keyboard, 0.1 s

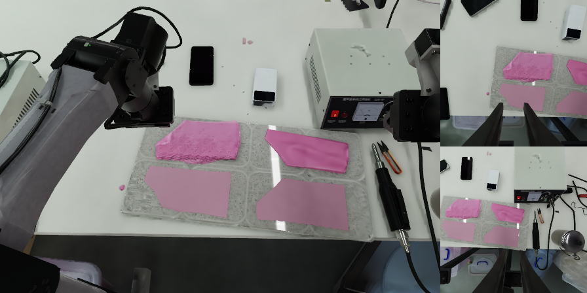R 279 379 270, -1 86 51, 100 1 0, 22. L -132 483 354, 2 93 37, 100 -3 1, 34. Camera 701, 0 86 51, 100 0 0

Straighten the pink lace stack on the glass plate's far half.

L> a17 r13 s8 i1
